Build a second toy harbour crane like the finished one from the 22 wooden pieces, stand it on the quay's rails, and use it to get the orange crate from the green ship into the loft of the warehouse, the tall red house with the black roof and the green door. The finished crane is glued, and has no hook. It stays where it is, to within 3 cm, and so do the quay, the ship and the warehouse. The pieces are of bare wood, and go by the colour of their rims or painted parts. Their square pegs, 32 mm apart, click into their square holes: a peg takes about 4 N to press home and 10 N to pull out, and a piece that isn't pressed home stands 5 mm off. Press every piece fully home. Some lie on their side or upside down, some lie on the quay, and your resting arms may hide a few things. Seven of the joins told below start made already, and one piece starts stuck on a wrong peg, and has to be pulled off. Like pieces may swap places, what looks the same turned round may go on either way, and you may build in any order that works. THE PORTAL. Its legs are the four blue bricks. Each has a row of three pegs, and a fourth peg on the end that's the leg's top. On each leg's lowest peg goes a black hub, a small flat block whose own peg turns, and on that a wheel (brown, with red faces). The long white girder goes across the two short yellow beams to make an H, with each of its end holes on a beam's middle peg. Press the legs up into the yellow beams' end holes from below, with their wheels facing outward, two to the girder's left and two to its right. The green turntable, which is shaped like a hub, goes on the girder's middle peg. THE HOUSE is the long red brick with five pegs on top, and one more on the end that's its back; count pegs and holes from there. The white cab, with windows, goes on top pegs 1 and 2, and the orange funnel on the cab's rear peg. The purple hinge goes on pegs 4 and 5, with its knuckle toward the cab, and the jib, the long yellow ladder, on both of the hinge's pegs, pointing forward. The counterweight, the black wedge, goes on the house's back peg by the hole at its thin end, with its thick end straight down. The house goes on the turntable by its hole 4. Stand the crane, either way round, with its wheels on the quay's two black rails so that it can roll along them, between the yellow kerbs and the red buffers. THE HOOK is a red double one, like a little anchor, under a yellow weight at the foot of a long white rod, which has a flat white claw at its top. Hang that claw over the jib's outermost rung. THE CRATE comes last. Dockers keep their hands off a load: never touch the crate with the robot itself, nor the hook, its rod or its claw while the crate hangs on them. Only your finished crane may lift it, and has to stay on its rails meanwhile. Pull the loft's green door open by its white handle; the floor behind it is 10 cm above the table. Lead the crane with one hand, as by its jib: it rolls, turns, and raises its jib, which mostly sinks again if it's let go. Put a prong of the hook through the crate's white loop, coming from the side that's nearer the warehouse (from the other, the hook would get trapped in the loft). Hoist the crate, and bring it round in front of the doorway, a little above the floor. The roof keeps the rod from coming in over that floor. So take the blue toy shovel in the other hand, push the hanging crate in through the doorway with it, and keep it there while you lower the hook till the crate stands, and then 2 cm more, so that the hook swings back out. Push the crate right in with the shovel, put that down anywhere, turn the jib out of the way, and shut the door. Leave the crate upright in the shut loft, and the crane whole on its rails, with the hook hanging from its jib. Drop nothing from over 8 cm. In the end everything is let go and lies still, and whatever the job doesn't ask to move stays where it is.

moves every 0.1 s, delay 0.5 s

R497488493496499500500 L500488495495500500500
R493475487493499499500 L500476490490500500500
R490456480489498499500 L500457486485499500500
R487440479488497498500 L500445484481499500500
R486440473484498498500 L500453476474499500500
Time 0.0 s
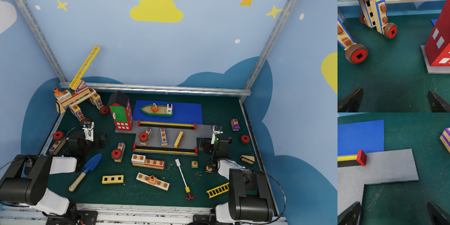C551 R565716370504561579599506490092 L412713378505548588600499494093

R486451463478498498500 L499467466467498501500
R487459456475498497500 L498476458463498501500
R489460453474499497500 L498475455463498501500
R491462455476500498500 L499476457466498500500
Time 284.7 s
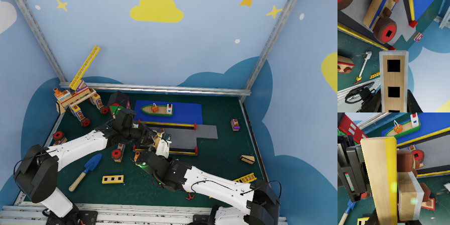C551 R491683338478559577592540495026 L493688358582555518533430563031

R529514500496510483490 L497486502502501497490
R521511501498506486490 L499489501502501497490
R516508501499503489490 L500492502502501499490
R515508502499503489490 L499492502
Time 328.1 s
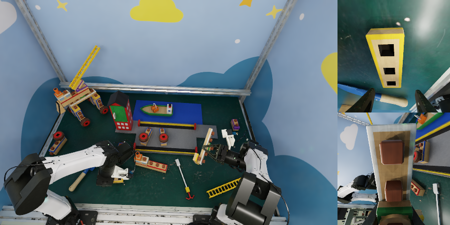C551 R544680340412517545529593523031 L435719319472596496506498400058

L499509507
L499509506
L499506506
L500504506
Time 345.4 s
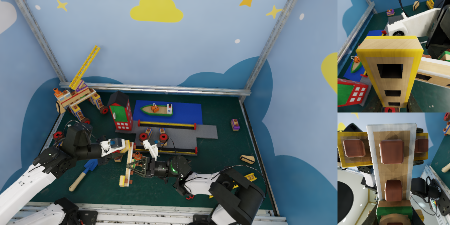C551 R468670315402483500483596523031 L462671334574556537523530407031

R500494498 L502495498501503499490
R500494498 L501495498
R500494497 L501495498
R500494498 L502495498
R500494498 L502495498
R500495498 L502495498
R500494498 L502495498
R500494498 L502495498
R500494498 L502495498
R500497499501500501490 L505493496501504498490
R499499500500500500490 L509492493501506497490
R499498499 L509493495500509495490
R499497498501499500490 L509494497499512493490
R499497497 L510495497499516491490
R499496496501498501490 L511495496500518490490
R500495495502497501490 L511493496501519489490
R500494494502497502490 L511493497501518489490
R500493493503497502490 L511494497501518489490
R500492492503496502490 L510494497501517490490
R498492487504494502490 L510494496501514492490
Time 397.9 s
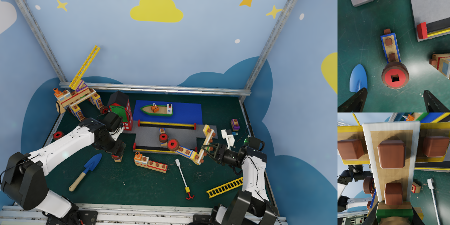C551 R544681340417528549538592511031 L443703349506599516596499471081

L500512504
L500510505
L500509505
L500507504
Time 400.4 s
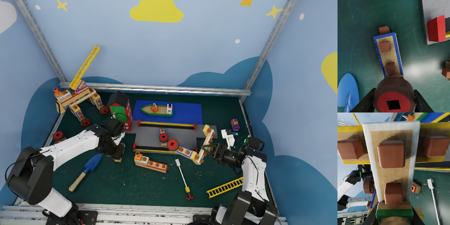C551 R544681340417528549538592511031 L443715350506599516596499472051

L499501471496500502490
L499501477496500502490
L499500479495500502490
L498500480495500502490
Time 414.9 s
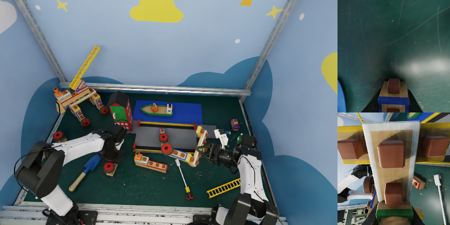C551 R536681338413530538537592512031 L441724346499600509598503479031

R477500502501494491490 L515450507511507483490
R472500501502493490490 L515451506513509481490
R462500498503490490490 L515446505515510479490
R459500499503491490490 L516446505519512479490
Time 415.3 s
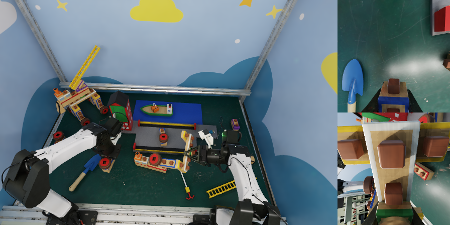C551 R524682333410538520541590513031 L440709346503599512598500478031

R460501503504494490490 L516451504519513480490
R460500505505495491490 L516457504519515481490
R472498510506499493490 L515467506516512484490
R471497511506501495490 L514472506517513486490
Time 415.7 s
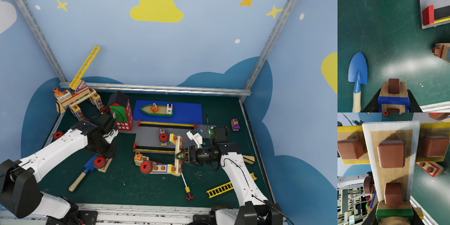C551 R514683329411545508546587517031 L439701343510599512596493474031

R466497509507501496490 L514473506518514487490
R457497506508499496490 L513471505521515487490
R466495510508500498490 L514469510520512487490
R465493513509503499490 L515470511523515489490
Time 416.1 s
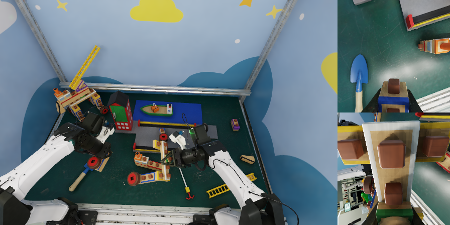C551 R501684324415552494549584522031 L439692340523595520592485464031

R462492513509504500490 L514473510525519490490
R467491513510503500490 L514477508527523492490
R477489515509504502490 L515476508529525494490
R488488520509506502490 L520474512529526495490
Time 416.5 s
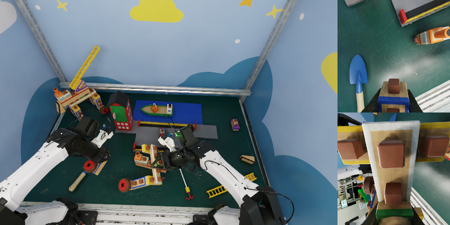C551 R491686320418556488552582524031 L438692336528594521588484455031

R491487521509506503490 L524474514528527496490
R491488519509504503490 L532471518527528496490
R491487518509504503490 L538469520527529496490
R491488518509504503490 L542465524524526495490
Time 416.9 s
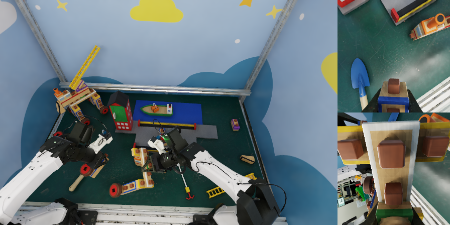C551 R483687318420558486554580526031 L437693333532592524581487443031

R491488518509504503490 L543463527521521493490
R491488518509504503490 L541460529519517492490
R492488517509503503490 L539454530520514490490
R492488517509503503490 L534455528519510489490
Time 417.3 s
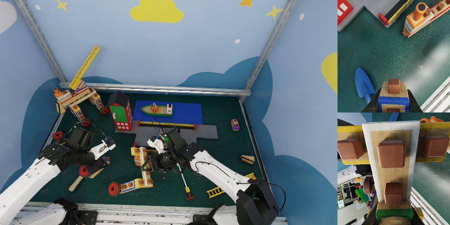C551 R482688319420559488555580525031 L439694331535589528563499423031

R492488517509503503490 L531457525518508488490
R492488517509503503490 L530459524516506488490
R492488517509503503490 L530458523515505488490
R492488517509503503490 L530457524515505488490
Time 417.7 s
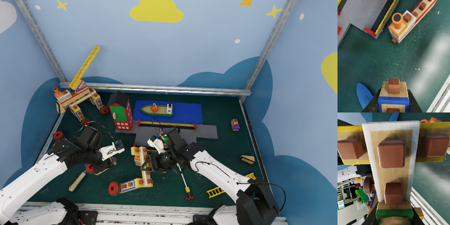C551 R482687319420558488555580525031 L447694332537590524546505412031

R492489515508503502490 L529458523515504487490
R494493511506502502490 L528459522514504487490
R497497506503501501490 L527460521514504487490
R499500502 L526460521514503487490
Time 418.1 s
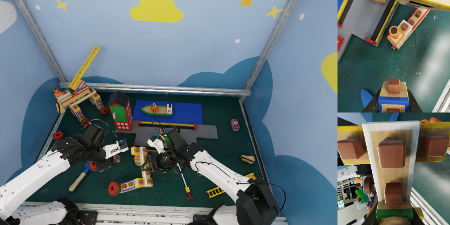C551 R482687319420558488555580525031 L450692333538589524541507409031

R499501502 L524461519514503487490
R499501502 L523461519514503487490
R499501502 L522462519514502487490
L522462519514502487490
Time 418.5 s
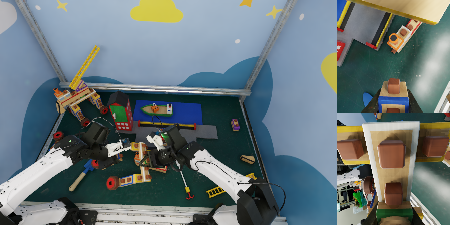C551 R481684323418557494553579530031 L453691334538589524539508408031

L522462519513502487490
L522462519513502486490
L522462519513502486490
L522462518513502486490
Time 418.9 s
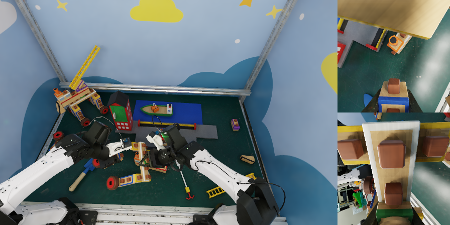C551 R481685323418557494553579530031 L453691335538589524539508408031

L522462518513502486490
L522462519513502486490
L522462518513502486490
L522462518513502486490
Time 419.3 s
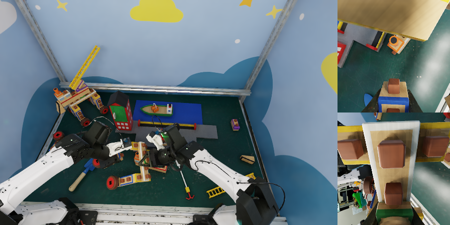C551 R480685323418557494553579530031 L453691335538589525539509408031

L500500500500500500490
hold
L502498501
L509488506504501495490
R499496499 L512484510506501493490
R499496499 L512484510507501492490
R499496499 L512484510507501492490
R499496499 L506485510507501492490
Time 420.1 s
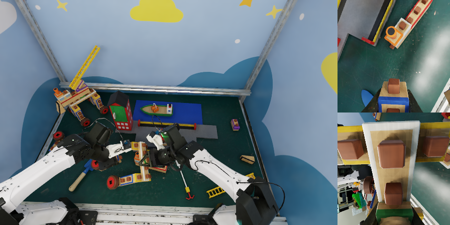C551 R481685324419558495554579529031 L451694333533592521539507408031

R499496499 L501487510507501492490
R499496499 L499488509507502492490
R500497498 L503485509507502492490
R500498498 L506481509508503491490
R500498498 L507481509508503490490
R501498498 L504482509508503490490
R501498498 L504483508507503491490
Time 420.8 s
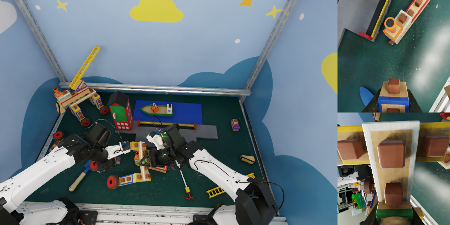C551 R480685324419558495554579529031 L448696332531593520540506408031

R501498498 L504483508507503491490
R501498498 L507483508507503491490
R501498498 L509483509508503491490
R501499498 L511482509508503491490
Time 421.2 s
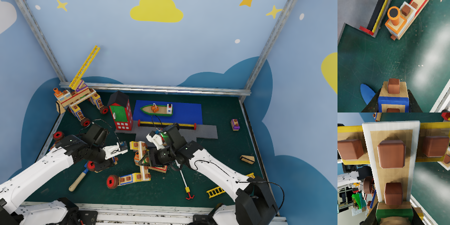C551 R480685324418558495554579530031 L446697333530593520540507409031

R501499498 L512481509508503490490
L512481510508503490490
L512481510508502490490
L513481510508502491490
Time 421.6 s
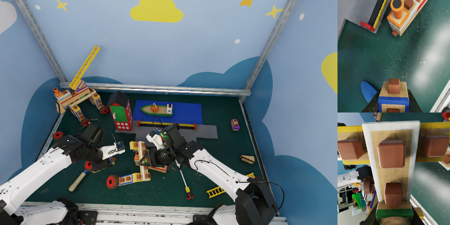C551 R480685324418558495554579530031 L443697333530593519540506409031

L513481510508502491490
L513481510508502491490
L513481510508502491490
L513481510508502491490
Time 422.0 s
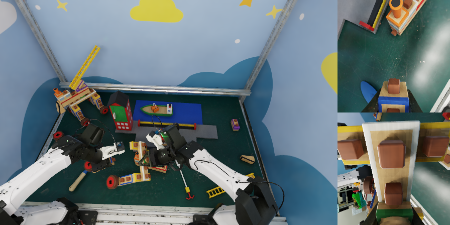C551 R480685324418557495553579530031 L443698332530593519539506408031

L513481510508502491490
L512482510508502491490
L510485509506502493490
L506490507504501496490
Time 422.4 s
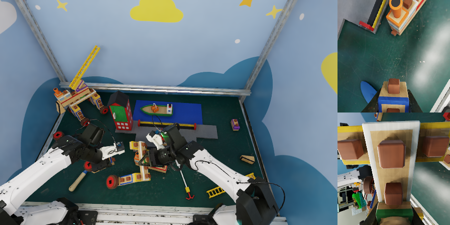C551 R480684324418557495553579530031 L443698332530593519539506408031

L504492507503500497490
L503493507503500498490
L503493507503500498490
L503493507503500498490
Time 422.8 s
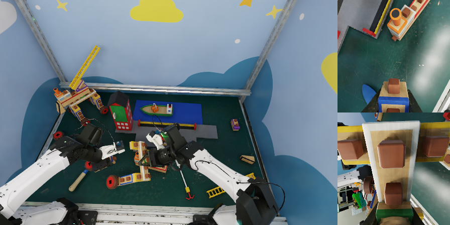C551 R480685324418557495553579530031 L445695333535591522539507408031

L503493507503500498490
L503493507503500498490
L502493506503500498490
L502494505
L501496503
L501498502
L501498501
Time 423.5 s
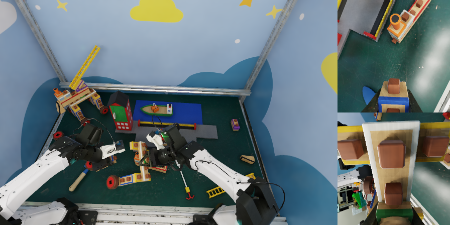C551 R480685324418557495553579530031 L446694333537590522538507408031

L501498501
L501498501
L500498501
L500498501
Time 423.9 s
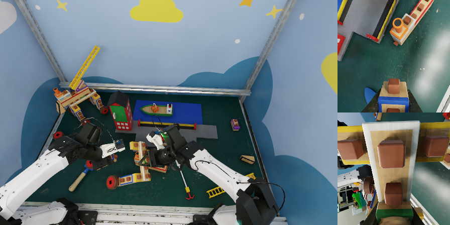C551 R480685324418557495553579530031 L446693334538589524538508408031

L501498501
L501498501
L501498501
L501498501
R500491500 L489499501500499500490
R500482500 L477499501500498500490
R500482501 L466492505500491500490
R499485501 L463487505498486500490
R500493500 L476489501497490500490
R501504499 L481484505497490499490
R500510500 L482481508496489499490
R500514501 L480479512495486499490
R500514500 L481478514495486499490
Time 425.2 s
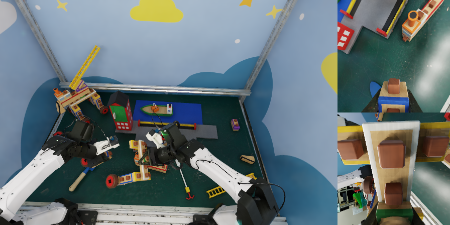C551 R480681324418557495553579530031 L438692338537588528546509412031

R499509501 L482480512493486499490
R498505502 L499483500496494498490
R498504502 L517487488500502497490
R499505502 L532491477502509496490
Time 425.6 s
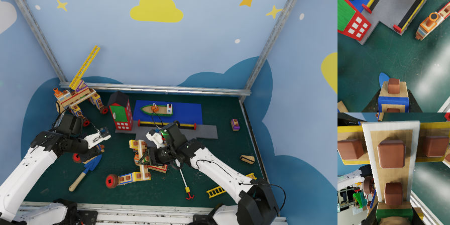C551 R480682324418558494554579530031 L431684342534587535557510418031

R499505501 L539489474504512495490
R499505501 L537491477504511495490
R499505501 L538495481504511494490
R500505501 L540497485504512494490
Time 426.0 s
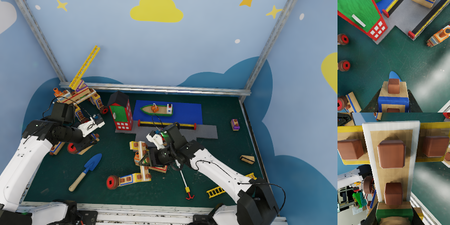C551 R481683323419558494554579530031 L428675348532586539564510424031

R499505501 L539498487504511494490
R499505501 L537503494504510494490
R499505501 L533509500503507495490
R500505501 L528512504502505496490
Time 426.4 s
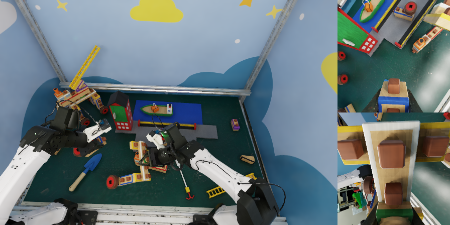C551 R481683324418557494554579530031 L438670342540582540554514417031

R499505501 L523514508501502497490
R500505501 L518515510
R500505501 L514517510
R500505500 L509514508
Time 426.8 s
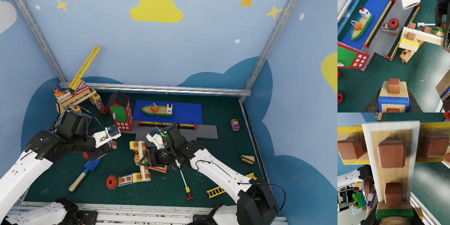C551 R481683324418557494554579530031 L451668336551577537541516410031

R500505500 L507513507
R500505500 L506513506
R500505500 L507514506
R500505500 L507516506
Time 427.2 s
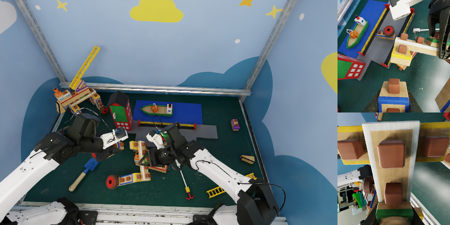C551 R480683324418557495553579530031 L458670337555575536537516409031

R500504501 L507516507
R499502501 L505514506
L503512505
L502510503
